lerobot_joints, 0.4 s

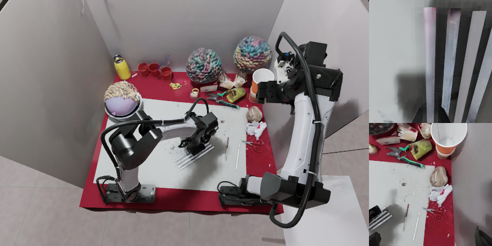R joints -13 77 99 -85 -6 -12, 270 -274 320, 48 0 -88, 1 -100 0, 92. L joints -52 106 63 -48 1 2, 191 -15 15, 0 1 -100, -81 -58 0, 14. Camera -129 0 877, 47 2 -89, 2 -100 -1
{"right_j1.pos": -12.7, "right_j2.pos": 76.5, "right_j3.pos": 99.5, "right_j4.pos": -85.2, "right_j5.pos": -5.6, "right_j6.pos": -11.5, "right_grip.pos": 100, "left_j1.pos": -52.2, "left_j2.pos": 106.4, "left_j3.pos": 63.3, "left_j4.pos": -48.0, "left_j5.pos": 0.5, "left_j6.pos": 2.2, "left_grip.pos": 15}

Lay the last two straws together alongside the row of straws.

{"right_j1.pos": -12.7, "right_j2.pos": 76.5, "right_j3.pos": 99.5, "right_j4.pos": -85.2, "right_j5.pos": -5.6, "right_j6.pos": -11.5, "right_grip.pos": 100, "left_j1.pos": -48.3, "left_j2.pos": 101.3, "left_j3.pos": 68.0, "left_j4.pos": -57.5, "left_j5.pos": 0.6, "left_j6.pos": 7.5, "left_grip.pos": 21}
